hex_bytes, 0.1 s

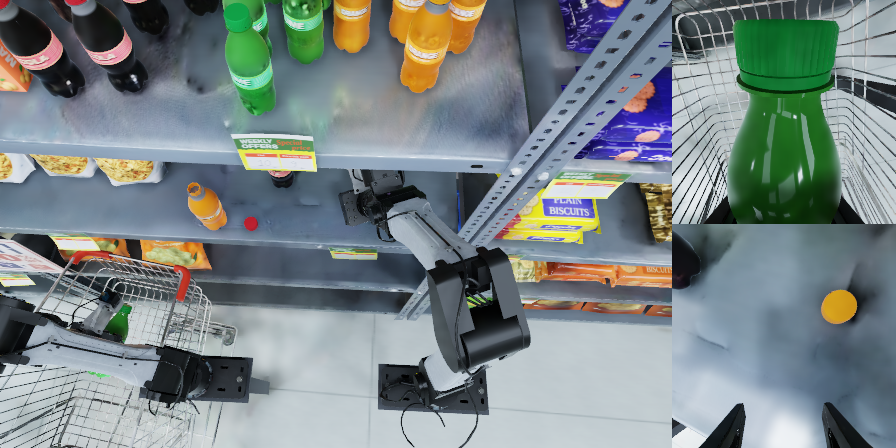R 42 851 392, -28 86 42, 93 12 36, 54. L -526 1049 124, 4 99 12, 95 0 -32, 52. Camera 910, 0 93 37, 100 0 0

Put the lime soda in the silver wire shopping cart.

83D8408377F28347E46EE7157B390E8277EE7BC92A
